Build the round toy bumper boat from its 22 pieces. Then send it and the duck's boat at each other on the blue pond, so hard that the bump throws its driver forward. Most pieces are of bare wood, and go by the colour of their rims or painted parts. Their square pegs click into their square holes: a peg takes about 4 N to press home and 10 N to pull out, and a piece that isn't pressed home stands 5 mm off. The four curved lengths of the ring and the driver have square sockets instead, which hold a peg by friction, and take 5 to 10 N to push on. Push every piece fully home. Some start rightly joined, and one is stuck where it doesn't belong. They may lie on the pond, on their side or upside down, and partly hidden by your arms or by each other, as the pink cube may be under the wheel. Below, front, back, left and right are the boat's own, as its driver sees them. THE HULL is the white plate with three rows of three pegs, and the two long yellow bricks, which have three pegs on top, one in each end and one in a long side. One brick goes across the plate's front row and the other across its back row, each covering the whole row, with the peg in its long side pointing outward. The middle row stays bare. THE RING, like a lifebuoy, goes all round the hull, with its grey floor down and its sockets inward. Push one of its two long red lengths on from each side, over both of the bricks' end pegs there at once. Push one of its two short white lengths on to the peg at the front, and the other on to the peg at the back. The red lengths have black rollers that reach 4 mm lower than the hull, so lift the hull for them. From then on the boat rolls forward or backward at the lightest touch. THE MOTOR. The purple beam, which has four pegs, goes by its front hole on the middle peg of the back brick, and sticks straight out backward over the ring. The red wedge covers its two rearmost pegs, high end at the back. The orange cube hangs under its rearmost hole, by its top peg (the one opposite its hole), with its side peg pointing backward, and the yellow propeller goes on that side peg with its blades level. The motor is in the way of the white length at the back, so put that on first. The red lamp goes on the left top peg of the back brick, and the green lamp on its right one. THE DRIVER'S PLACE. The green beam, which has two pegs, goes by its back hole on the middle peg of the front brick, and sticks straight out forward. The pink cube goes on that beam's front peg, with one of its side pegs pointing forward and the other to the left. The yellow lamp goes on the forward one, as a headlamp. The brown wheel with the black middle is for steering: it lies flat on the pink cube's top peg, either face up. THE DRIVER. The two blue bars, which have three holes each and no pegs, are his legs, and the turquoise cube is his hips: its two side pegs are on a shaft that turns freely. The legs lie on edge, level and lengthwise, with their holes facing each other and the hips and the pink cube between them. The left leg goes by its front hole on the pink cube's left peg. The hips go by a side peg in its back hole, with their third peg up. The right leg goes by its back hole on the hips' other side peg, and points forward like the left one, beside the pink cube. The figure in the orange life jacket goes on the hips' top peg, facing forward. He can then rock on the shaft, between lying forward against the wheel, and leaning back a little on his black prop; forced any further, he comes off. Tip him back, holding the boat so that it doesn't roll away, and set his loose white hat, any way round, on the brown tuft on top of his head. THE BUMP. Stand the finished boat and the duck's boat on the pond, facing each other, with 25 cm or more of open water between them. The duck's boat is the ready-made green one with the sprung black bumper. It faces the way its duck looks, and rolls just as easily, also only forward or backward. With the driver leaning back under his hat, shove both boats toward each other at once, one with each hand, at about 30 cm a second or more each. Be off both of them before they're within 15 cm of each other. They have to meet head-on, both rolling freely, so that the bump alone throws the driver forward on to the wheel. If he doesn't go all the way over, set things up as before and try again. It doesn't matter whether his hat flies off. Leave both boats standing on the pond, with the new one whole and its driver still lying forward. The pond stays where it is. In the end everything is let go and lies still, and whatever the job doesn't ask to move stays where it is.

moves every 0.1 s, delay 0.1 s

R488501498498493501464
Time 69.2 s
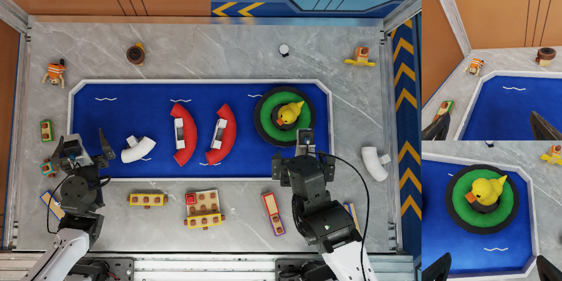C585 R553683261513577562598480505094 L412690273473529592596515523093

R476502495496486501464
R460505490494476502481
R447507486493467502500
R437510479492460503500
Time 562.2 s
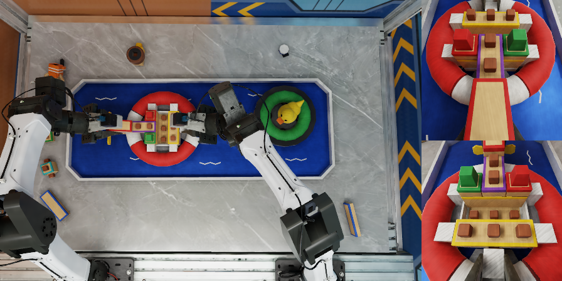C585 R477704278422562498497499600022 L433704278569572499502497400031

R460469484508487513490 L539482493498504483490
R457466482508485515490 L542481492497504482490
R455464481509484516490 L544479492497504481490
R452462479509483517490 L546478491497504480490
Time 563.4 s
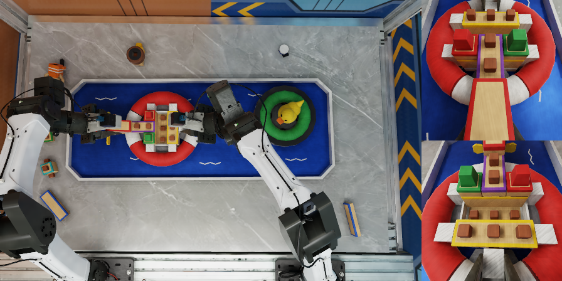C585 R476704278423563498497500600022 L432704278569572500502498400031

R456462478510483519490 L550477491497505479490
R456462478510484519490 L550477491497505479490
R456462478509485520490 L550477491497505479490
R456462478509486519490 L550477491497505479490
R455461478509485519490 L550477491497505479490
R455461478509485518490 L551477491497505479490
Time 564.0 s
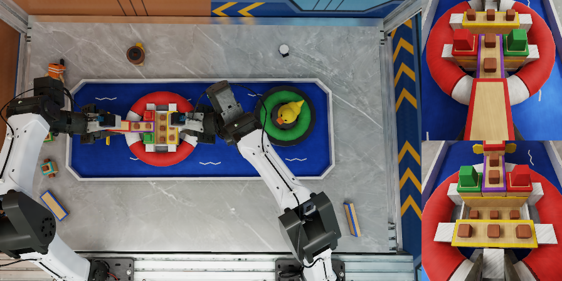C585 R476704278422563498496499600022 L432704278569572500502498400031

R455461478509485518490 L551478491497505479490
R456461478509486518490 L551478491497505479490
R455461478509485518490 L551477492497505479490
R455461478509485518490 L551477491497505479490
R456461478509485518490 L551477491497505479490
R456461478509486518490 L551477491497505479490
R455461478509485518490 L551477491497505479490
R464469482507488515490 L541482493498504484490
R471475486506491512490 L533486495498503487490
R473477486506491511490 L531487495498503487490
R478481489505493509490 L526489496498503490490
R482485491504494507490 L521491496499502492490
R485488492503495506490 L518493497499502493490
R487490493502496505490 L515494498499502494490
R489491494502497504490 L513495498499502495490
R491493495502497503490 L511496498499501496490
R493495496501498502490 L508497499500501497490
R495497497 L506498499500501498490
R497498498500499501490 L504499499500501499490
R497499498 L504500499
R497499498 L504500499
R497498498 L504499499
R497498498 L504499499
R497498498 L504500499
R497499498 L504500500
R497499498 L504499499
R497498498 L504499499
R497499498 L504499499
R497499498 L504499500
R497499498 L504499499
R497499498 L504500499
R497498498 L504499500
R497499498 L504499499
R497499498 L504499500
R497498498 L504499500
R497499498 L504500499
R497499498 L504500500
R497499498 L504500500
R497499498 L504499500
R497499498 L504499499
R497499498 L504500499
R497499498 L504500499
R497499498 L504499500
R498499498 L504500499
R498499498 L504499500
R498499498 L504499500
R498499498 L504499500
R503502501500501499490 L500501498499500500490
R507506504500502497490 L497503497498500502490
R510508505499503496490 L495504496498500503490
R513510507499504495490 L492505495497500504490
R512510506499504495514 L493505495497500504523
R512510506499504495510 L493505495497500504523
R512510506499504495509 L494505495497500504521
R516511508499505494500 L494505496497500503500
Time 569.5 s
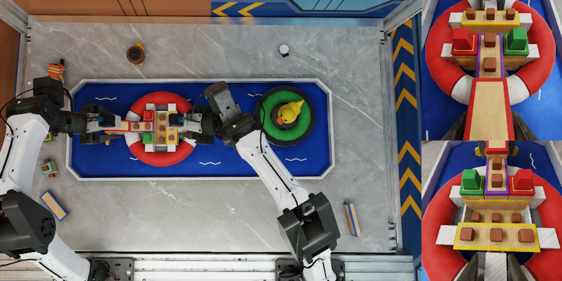C585 R474704277421562496494499600032 L432705277569572499502497400052

R520512511499506494500 L494504496498500503500
R518512509498506494500 L494504496498500503500
R517512509498506494500 L494504496498500503500
R525504507498505494500 L487499496497500503500
R533497506498505494500 L479494496497500503500
R529483504499504492500 L472485496498500503500
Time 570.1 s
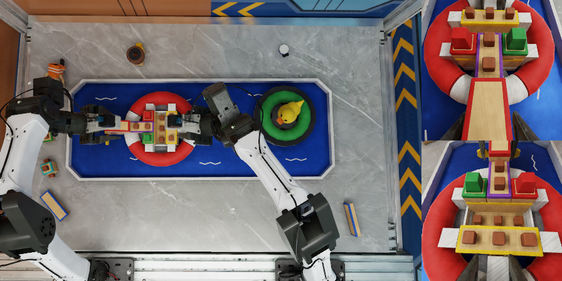C585 R475704277422562496495500600032 L430703277568573499502496400052

R523469500501504489500 L468481496
R502464487503505478525 L465480492494495505500
R488465478506508468525 L464480490491490507500
R479476462510510458514 L459493489485477512500
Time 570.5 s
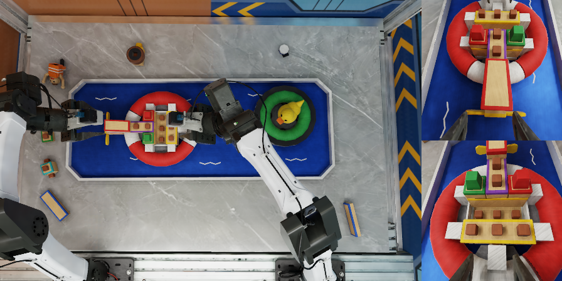C585 R472697276429570498496499600056 L420696279566575503508497400052

R485491452513513451500 L454500491482466517500
R502505455519517447500 L449505493481456519500
R516513465525520446500 L446510497483451520500
R528527479525519450500 L442515500485446519500
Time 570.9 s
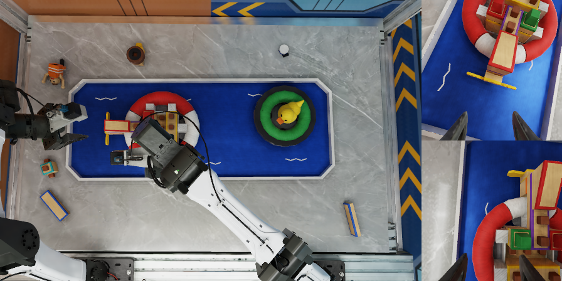C585 R453689254457589512493483598056 L408693275552585511544485411052

R535536490525517454500 L440517503488443519500
R539536506519514464500 L438517503492441517500
R538528520516512474500 L437516504496440516500
R536510529512510484500 L438515503500440515500
